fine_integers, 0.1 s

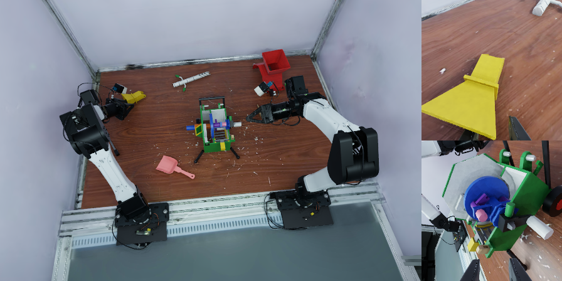R 272 -131 176, 11 89 -45, 46 -44 -77, 25. L 496 382 29, 66 -50 -57, -62 -79 -2, 26. Camera -199 45 936, 46 -2 -89, -9 -100 -2
27249,-13105,17577,-20136,-4209,-4095,2539,49596,38225,2876,24085,-8408,12759,2606

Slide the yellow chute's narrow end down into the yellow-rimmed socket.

27249,-13105,17550,-20136,-4215,-4102,2548,49619,38222,2890,24070,-8431,12774,2161
